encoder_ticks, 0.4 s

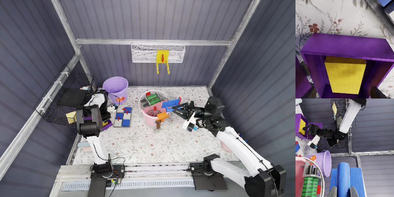R joints 17 57 45 7 -64 -90, 225 -84 348, 19 98 -3, 8 1 100, 16. L joints 7 113 84 -65 -14 56, 345 395 73, -9 25 -96, -76 -64 -9, 68. Camera -141 71 878, 64 -2 -76, -2 -100 1
2237,2692,2557,2129,1325,1026,16,2129,3329,3006,1314,1885,2689,68

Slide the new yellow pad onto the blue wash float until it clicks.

2237,2692,2557,2129,1325,1026,0,2130,3329,2991,1323,1881,2696,67
